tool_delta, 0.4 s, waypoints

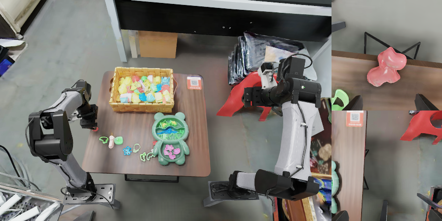R 353 619 410, -1 88 48, 100 1 1, 92. L -335 890 435, 1 100 1, -12 -1 99, 61. Camera 933, 2 87 50, 100 -2 0

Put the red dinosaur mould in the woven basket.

R500500500500500500501 L535507505502500518501
